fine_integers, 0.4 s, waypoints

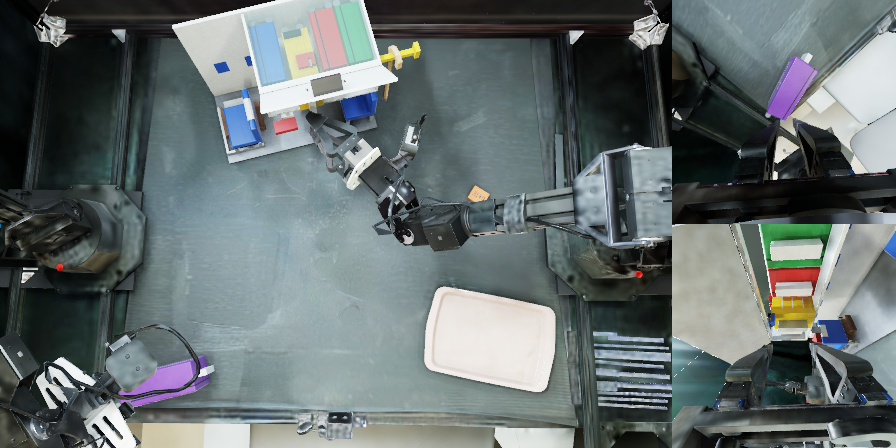R 157 46 186, 74 68 3, 2 3 -100, 55. L -256 326 152, 0 -1 -100, -70 -72 1, 20. Camera -112 0 867, 17 1 -99, 1 -100 -1
15665,4641,18629,-14406,6379,-6503,5460,-25566,32639,15197,28994,-11727,25,1952

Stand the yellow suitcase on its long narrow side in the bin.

16068,3726,18219,-14418,6454,-6584,1608,-25564,32612,15197,29000,-11758,47,2028
